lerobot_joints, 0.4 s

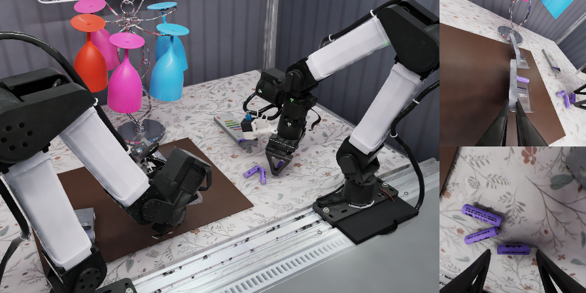R joints 18 72 32 -42 -3 -18, 186 -232 22, 12 10 -99, 60 -80 -1, 69. L joints -78 81 16 23 -49 -60, 181 66 61, 84 -31 -44, -13 -91 40, 9. Camera -498 322 621, 74 -42 -54, -49 -87 0
{"right_j1.pos": 18.5, "right_j2.pos": 71.7, "right_j3.pos": 31.8, "right_j4.pos": -41.6, "right_j5.pos": -2.6, "right_j6.pos": -17.9, "right_grip.pos": 76, "left_j1.pos": -77.9, "left_j2.pos": 81.2, "left_j3.pos": 15.9, "left_j4.pos": 22.6, "left_j5.pos": -48.7, "left_j6.pos": -60.5, "left_grip.pos": 10}

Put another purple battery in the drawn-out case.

{"right_j1.pos": 18.5, "right_j2.pos": 71.3, "right_j3.pos": 31.5, "right_j4.pos": -41.6, "right_j5.pos": -2.6, "right_j6.pos": -17.9, "right_grip.pos": 70, "left_j1.pos": -77.9, "left_j2.pos": 81.2, "left_j3.pos": 15.9, "left_j4.pos": 22.6, "left_j5.pos": -48.7, "left_j6.pos": -60.5, "left_grip.pos": 5}
